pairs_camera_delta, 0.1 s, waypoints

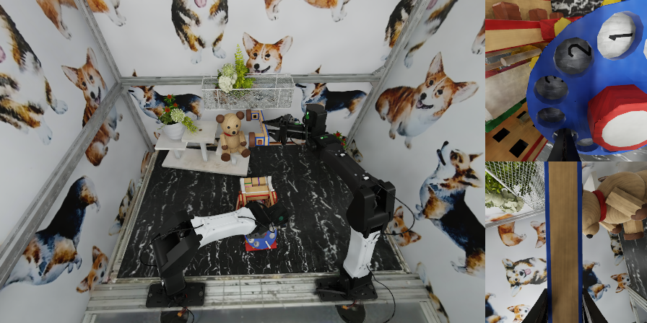R 87 -133 792, -93 -19 31, 2 83 56, 31. L 40 244 832, -8 22 97, 0 98 -22, 0. Camera 884, 0 -65 -76

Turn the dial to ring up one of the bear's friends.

R: position x=+0 y=+0 z=+1 rotation rx=+0.1 ry=+0.0 rz=+0.1 grip=-31 | L: position x=+44 y=-4 z=+1 rotation rx=+1.8 ry=+2.5 rz=-2.3 grip=+1
